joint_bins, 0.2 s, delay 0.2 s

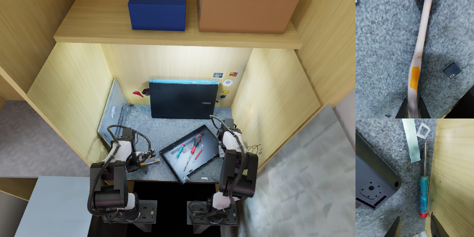R joints -9 92 53 -48 24 -10, 256 -289 47, 0 -40 -92, 1 -92 40, 35. L joints 6 82 40 -49 2 73, 207 195 19, 0 -3 -100, -92 -39 1, 12. Camera -146 -5 973, 56 -1 -83, 2 -100 2

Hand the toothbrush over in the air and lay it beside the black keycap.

128 128 128 128 127 128 100 128 128 128 128 128 128 0
